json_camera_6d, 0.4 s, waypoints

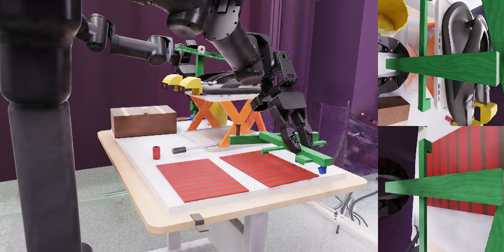R 283 54 838, 22 93 -31, 91 -8 40, 26. L 32 -121 1313, 33 80 -51, -90 11 -42, 26. Camera 336, 0 -97 -24
{"right": {"position": [0.283, 0.054, 0.838], "rotation": [-0.342, 0.367, 0.865, 0.915, -0.081, 0.396], "gripper": 0.026}, "left": {"position": [0.032, -0.121, 1.313], "rotation": [0.278, -0.595, -0.754, -0.901, 0.110, -0.420], "gripper": 0.026}}

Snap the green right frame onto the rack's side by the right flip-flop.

{"right": {"position": [0.264, 0.023, 0.869], "rotation": [-0.438, 0.090, 0.895, 0.896, -0.046, 0.443], "gripper": 0.000}, "left": {"position": [0.032, -0.121, 1.313], "rotation": [0.280, -0.594, -0.754, -0.900, 0.110, -0.421], "gripper": 0.000}}
